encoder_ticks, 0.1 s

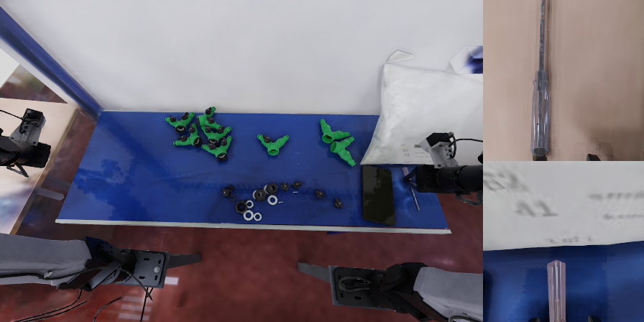R joints -36 92 48 -31 -11 -35, 274 -458 18, 32 2 -95, 2 -100 -1, 32. L joints 46 95 52 -2 -9 52, 274 645 75, 35 61 -71, 9 -78 -63, 26. Camera 58 -4 548, 42 6 -90, 7 -100 -4
1643,3091,2596,1698,1924,1652,32,2573,3132,2637,2031,1946,2640,26

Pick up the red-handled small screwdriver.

1649,3090,2584,1711,1924,1652,32,2547,3084,2597,2055,1905,2611,25
